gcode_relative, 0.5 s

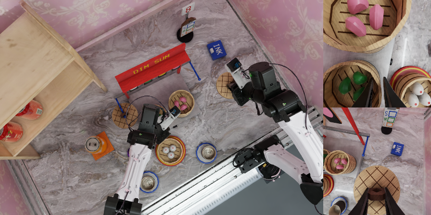R 275 -302 219, 56 7 -83, 13 -99 0, 30. L 291 -31 67, 7 -46 -89, -99 -16 1, 21. Camera 186 39 1144, 15 -9 -98, -51 -86 0

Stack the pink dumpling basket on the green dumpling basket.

T1 G91 G1 X0.0 Y0.0 Z0.0 A0.0 B0.0 C0.0 S15.9
T2 G91 G1 X-7.2 Y-5.6 Z91.4 A-1.1 B-0.1 C-3.5 S21.0
